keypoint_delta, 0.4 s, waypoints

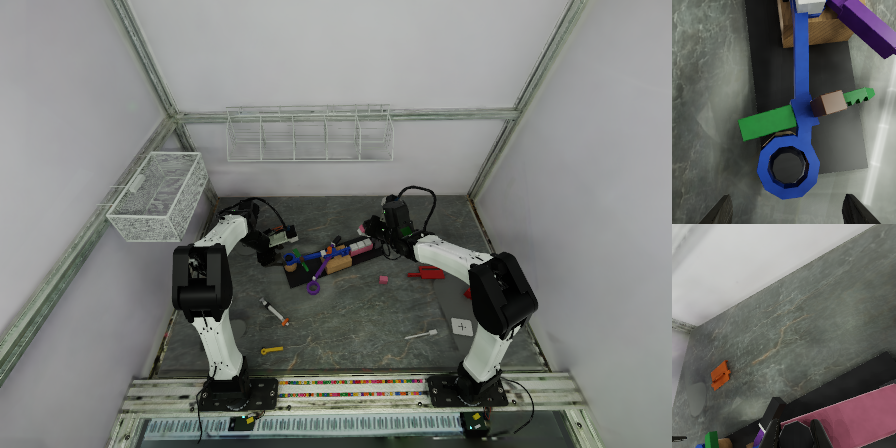R 116 716 587, -41 56 72, 81 58 1, 17. L -179 783 507, 48 87 13, 27 0 -96, 66. Camera 871, 1 77 64, 100 -1 0

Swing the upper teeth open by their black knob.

R548496515473487482441482478 L500500500499500504501500496
